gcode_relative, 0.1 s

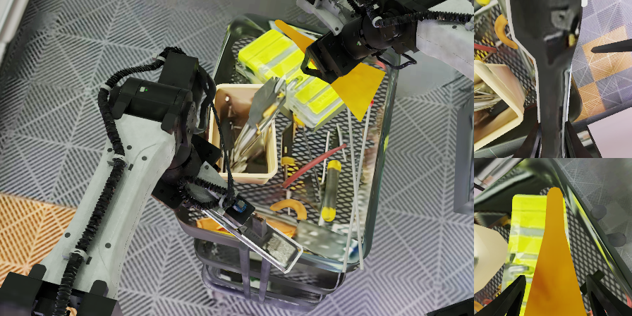R 476 -181 101, 36 34 -87, 46 -87 -15, 68. L 304 84 120, -13 -13 -98, -58 82 -3, 25. Camera 67 97 859, 34 -11 -93, -30 -95 0

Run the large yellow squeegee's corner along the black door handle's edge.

T1 G91 G1 X0.4 Y-0.2 Z-2.2 A0.0 B-0.1 C0.2 S27.5
T2 G91 G1 X0.3 Y0.9 Z-4.6 A-0.3 B-0.1 C0.1 S0.0
